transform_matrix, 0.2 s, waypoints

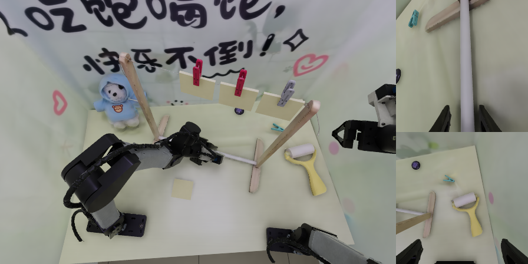R 272 -357 309, 45 1 -89, -1 -100 -1, 93. L 294 -12 24, 22 -73 -64, -86 16 -48, 35. Camera 46 29 754, 41 4 -91, 9 -100 0
right matrix: 0.894 -0.010 0.449 0.272 -0.015 -1.000 0.007 -0.357 0.449 -0.013 -0.894 0.309; gripper: 0.093
left matrix: -0.459 -0.860 0.224 0.294 -0.662 0.162 -0.732 -0.012 0.593 -0.485 -0.643 0.024; gripper: 0.035

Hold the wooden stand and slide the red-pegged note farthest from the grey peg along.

left matrix: -0.456 -0.863 0.219 0.291 -0.664 0.165 -0.730 -0.011 0.593 -0.478 -0.648 0.022
